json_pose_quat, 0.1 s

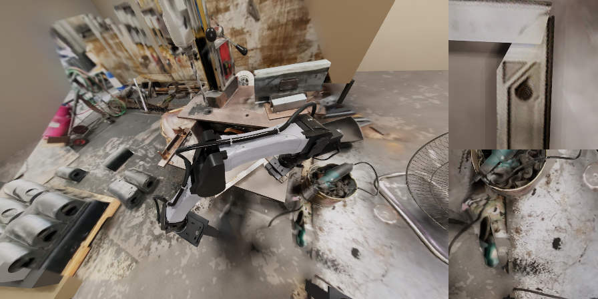R 277 -357 300, 46 -1 -89, 1 -100 1, 92. L 339 5 75, 22 25 -94, 87 -48 7, 81. Camera 53 3 549, 49 41 -77, 42 -88 -21
{"right": {"position": [0.277, -0.357, 0.300], "rotation": [0.005, 0.972, 0.006, 0.236], "gripper": 0.092}, "left": {"position": [0.339, 0.005, 0.075], "rotation": [0.054, -0.847, -0.505, -0.160], "gripper": 0.081}}

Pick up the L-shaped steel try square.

{"left": {"position": [0.339, 0.004, 0.071], "rotation": [0.058, -0.847, -0.504, -0.160], "gripper": 0.079}}
